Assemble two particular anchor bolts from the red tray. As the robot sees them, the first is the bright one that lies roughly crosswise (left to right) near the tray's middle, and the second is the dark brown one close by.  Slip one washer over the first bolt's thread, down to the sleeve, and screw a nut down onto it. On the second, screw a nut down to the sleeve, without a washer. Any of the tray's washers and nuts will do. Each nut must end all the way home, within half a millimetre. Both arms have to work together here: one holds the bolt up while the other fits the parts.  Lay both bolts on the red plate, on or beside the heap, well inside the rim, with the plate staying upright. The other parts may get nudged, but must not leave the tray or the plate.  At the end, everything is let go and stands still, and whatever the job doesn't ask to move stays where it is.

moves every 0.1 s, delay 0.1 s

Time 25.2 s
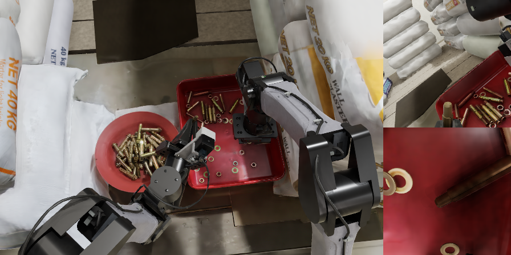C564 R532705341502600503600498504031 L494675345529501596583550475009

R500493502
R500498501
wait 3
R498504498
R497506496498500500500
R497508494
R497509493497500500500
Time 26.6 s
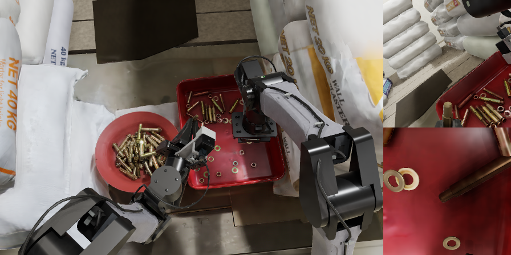C564 R532703342503600506600497504031 L494674345529501596583550475009

R501514494495500499500
R501514494495500499500
R501514494495500499500
R501514494495500499500
R501514494495500499500
R501511495496500499500
R500506496
R500502498
R500502498
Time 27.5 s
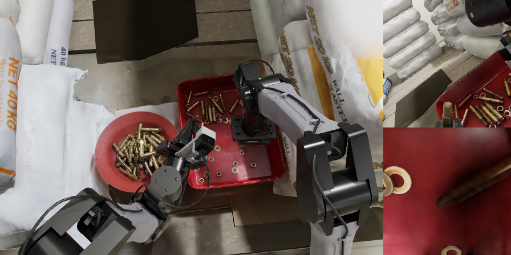C564 R532706341504600503600496504031 L494675345529501596583550475009

R500502498
R500502498
R500502498
R500502498
R500502498
R500502498
R500501498
R500501498
R500501498
R500501498499500500495
R500501498499500500495
R500501498499500501492
R499501498499500501492
R499501498499500501492
R499501498499500501492
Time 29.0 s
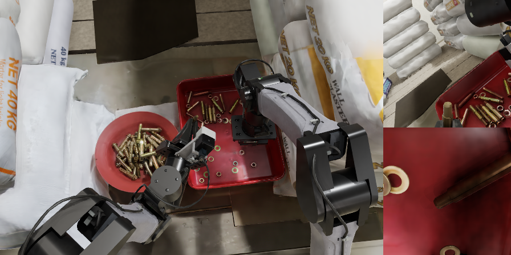C564 R532706341504600503600495504020 L494675345529501596583550475009

R499501498499500501492
R499501498499500501493
R499501499499500501494
R499501499499500501495
R499501498499500501495
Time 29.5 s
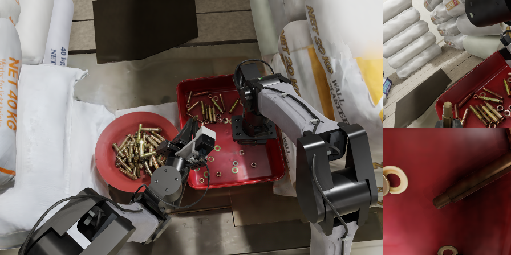C564 R532706341505600503600495504015 L494675345529501596583550475009

R499501498499500501506
R499501499
R499501499
R499501498
R499501498
R499501498
R499494499501500501500
R499486499503500502500
R498478499502499502500
R497469500501498503500
R492457501501495505500
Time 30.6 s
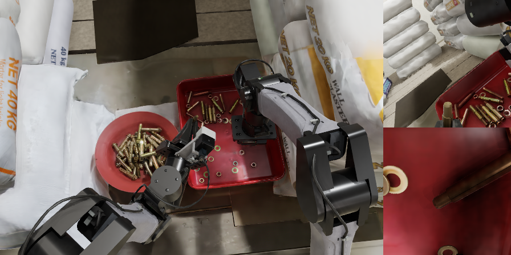C564 R533706340505600502600495504015 L494675345529501596583550475009

R487446505502491508500
R481441508505486512500
R477441505505481514500
R475442501506478516500
R473440501508476518500
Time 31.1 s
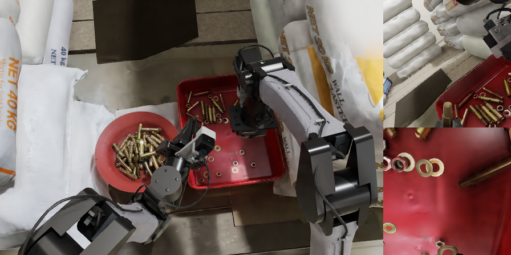C564 R529696342499600500599501511015 L494675345529501596583550475009

R472438500510475519500
R472435499511475519500
R470434499513474520500
R469434499514474520500
R467438498515474521500
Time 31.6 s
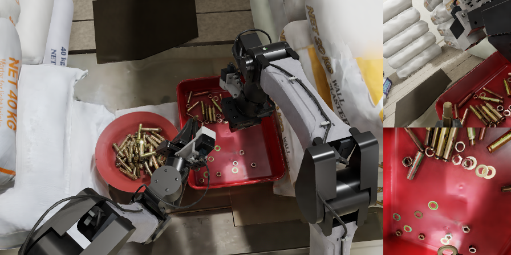C564 R520684342480598498591519537015 L494675345529501596583550475009

R466441498515474521500
R465445498515475521500
R466447499515476521500
R473455499513481517500
R476461499512482516500
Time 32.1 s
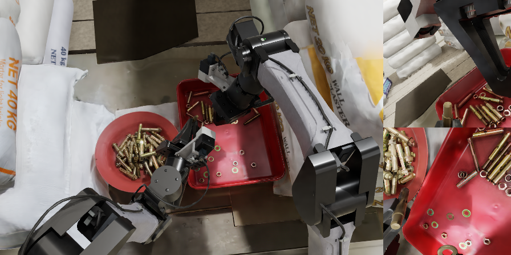C564 R511675342464593498575530559015 L494675345529501596583550475009

R478466499511484515500
R478469499510485515500
R479475500509486513500
R481479501507488512500
R483482502507489511500
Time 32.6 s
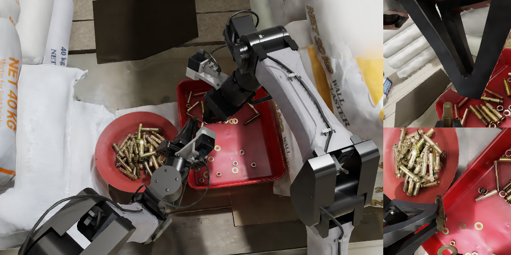C564 R504670342453588497561535571015 L494675345529501596583550475009

R487486502505492509500
R490487502505493508500
R491487502504494507500
R492484502505495507500
R492482502505496507500
